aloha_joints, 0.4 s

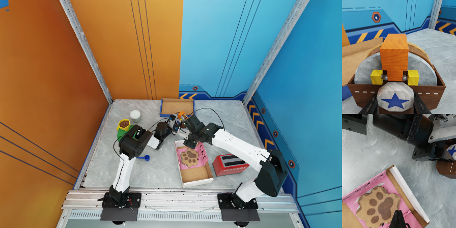R joints 44 90 75 -47 1 -26, 280 -38 164, 35 31 -88, 90 -38 22, 0. L joints -30 128 57 61 10 1, 468 2 80, 76 -63 -16, -64 -77 1, 42. Camera -123 40 882, 64 1 -77, 1 -100 0
[-0.523, 2.226, 0.999, 1.064, 0.170, 0.011, 0.45, 0.766, 1.579, 1.309, -0.815, 0.020, -0.452, 0.00]

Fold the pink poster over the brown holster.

[-0.517, 2.050, 1.094, 0.784, 0.257, 0.097, 0.00, 1.150, 1.639, 1.394, -1.030, 0.405, -0.500, 0.00]
